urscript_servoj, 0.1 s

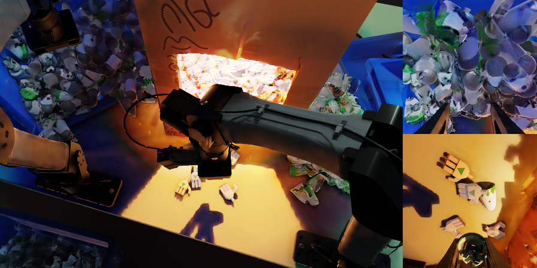R joints 72 107 79 -64 0 -36, 104 5 81, -2 -3 -100, 95 31 -3, 30. L joints 16 75 64 -58 -13 -21, 268 426 178, 27 32 -91, 64 -76 -7, 49. Camera -113 -30 717, 41 12 -90, 27 -96 0
servoj([1.2522, 1.8652, 1.3782, -1.1210, -0.0053, -0.6367]) # right
rq_move(171) # right
servoj([0.2803, 1.3060, 1.1223, -1.0154, -0.2259, -0.3645]) # left
rq_move(119) # left

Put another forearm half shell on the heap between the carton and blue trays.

servoj([1.2590, 1.8584, 1.3873, -1.1214, 0.0024, -0.6376]) # right
rq_move(185) # right
servoj([0.2793, 1.3068, 1.1236, -1.0160, -0.2261, -0.3647]) # left
rq_move(118) # left
